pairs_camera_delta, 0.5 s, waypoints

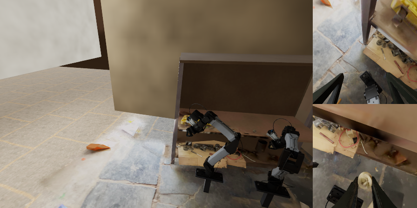R 926 348 1236, -6 55 83, 98 -11 15, 29. L 285 238 1236, -29 61 74, 83 -22 51, 92. Camera 1232, 0 -91 -42

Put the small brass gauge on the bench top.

R: position x=+17 y=-113 z=+37 rotation rx=+1.9 ry=+4.7 rz=+4.0 grip=-29 | L: position x=+0 y=+0 z=+0
